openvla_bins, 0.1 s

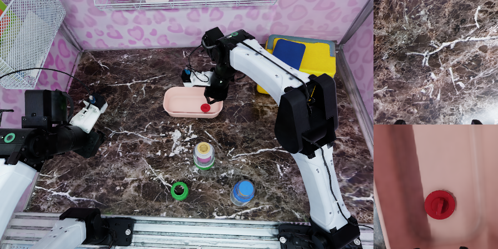R 83 -92 742, -17 42 89, 22 -86 45, 28. L -257 28 603, 8 -3 100, 88 46 -6, 51. Camera 699, -8 -46 -88

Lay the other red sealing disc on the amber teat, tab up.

128 128 128 128 128 128 75 128 128 128 128 128 128 143
